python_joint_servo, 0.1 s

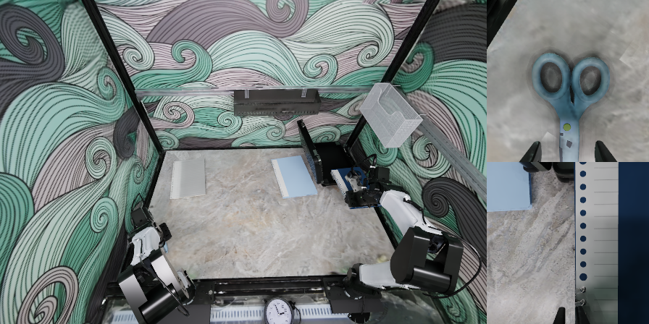R joints -18 82 57 -43 -12 -20, 316 -369 120, 40 9 -91, 8 -99 -7, 7. L joints 36 71 32 -30 0 2, 199 450 40, 28 20 -94, 57 -82 0, 40. Camera -103 95 889, 64 -1 -76, -2 -100 -1
right.servo_j([-0.308, 1.426, 0.992, -0.749, -0.218, -0.355])
right.gripper.move(0.007)
left.servo_j([0.624, 1.238, 0.561, -0.529, 0.003, 0.032])
left.gripper.move(0.040)

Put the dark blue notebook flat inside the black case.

right.servo_j([-0.258, 1.589, 1.116, -0.703, -0.180, -0.290])
right.gripper.move(0.000)
left.servo_j([0.630, 1.287, 0.534, -0.441, 0.015, 0.072])
